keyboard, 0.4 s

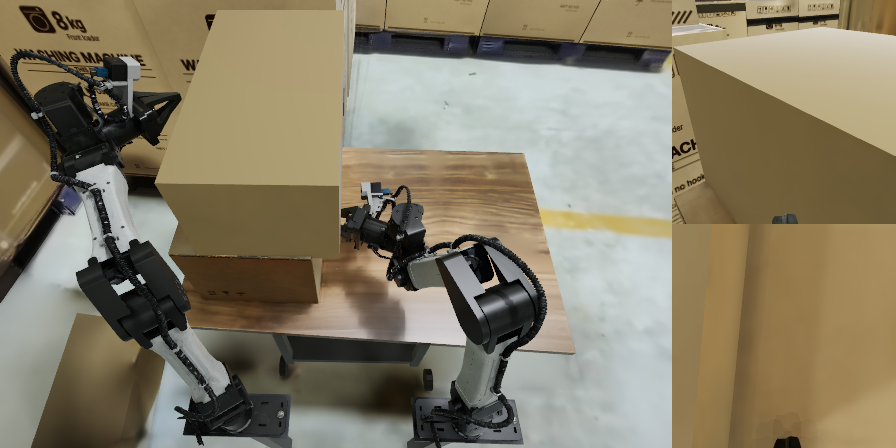R -36 703 490, -91 0 42, 4 99 10, 0. L -318 482 611, 69 4 73, 73 1 -69, 0. Camera 891, -2 83 55, 100 2 0

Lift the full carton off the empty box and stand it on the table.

R> d4 f2 w56 e3 L> d1 w1
